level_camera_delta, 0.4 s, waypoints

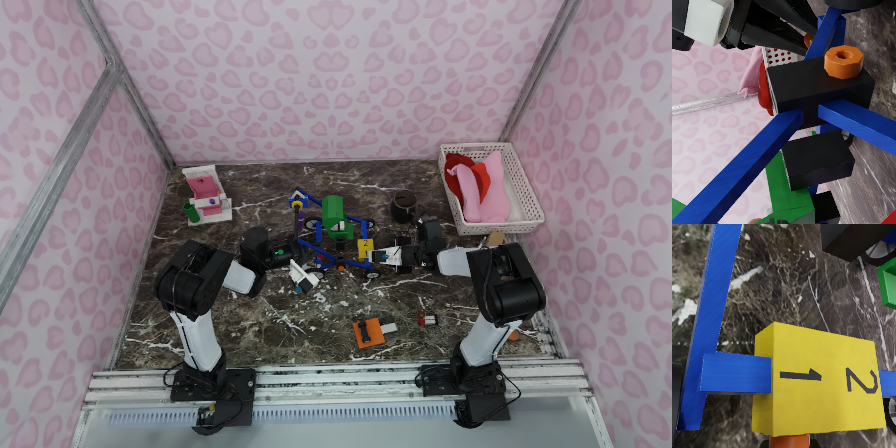R 126 940 518, -71 61 35, -1 -51 86, 16. L -44 869 506, 92 14 36, -18 98 7, 0. Camera 986, 0 83 55, 100 0 0

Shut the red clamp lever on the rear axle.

R500500500500500500484 L489518494494498503500
